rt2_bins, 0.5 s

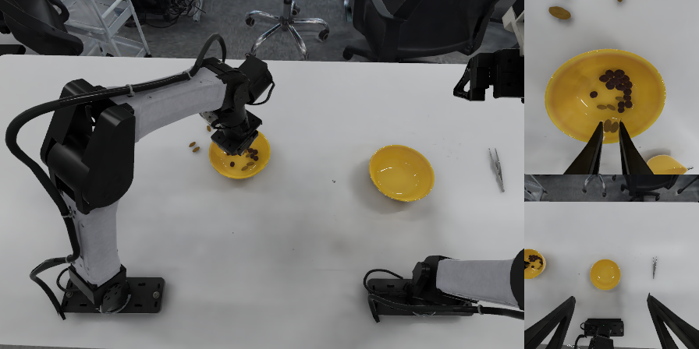R 276 -356 322, 47 1 -88, 0 -100 -1, 92. L 325 57 69, 9 -7 -99, 77 -63 11, 19. Camera -81 2 715, 46 1 -89, 1 -100 -1

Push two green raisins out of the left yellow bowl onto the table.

0 128 128 128 128 128 128 0 128 127 128 128 128 129 207
